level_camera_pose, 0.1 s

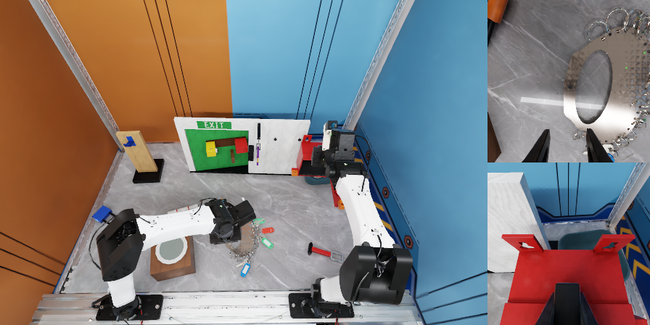R 270 613 556, 7 57 82, 100 -1 -8, 20. L -73 818 332, -3 98 21, 99 0 11, 37. Camera 888, -1 77 64, 100 1 0
R568653389507557582600499492020 L482705333497598521599500511037

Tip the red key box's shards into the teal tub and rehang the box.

R559656383507562578600499492000 L482705333497598521599500511036
